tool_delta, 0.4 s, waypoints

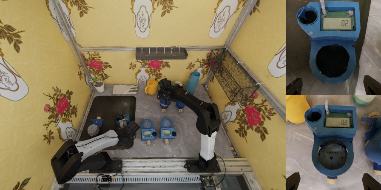R 177 726 589, 9 85 52, 98 1 -17, 87. L -134 804 350, -15 82 56, 96 0 26, 88. Camera 883, -1 76 65, 100 1 0

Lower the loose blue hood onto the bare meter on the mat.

R497502500499498499501 L487499521500498502500
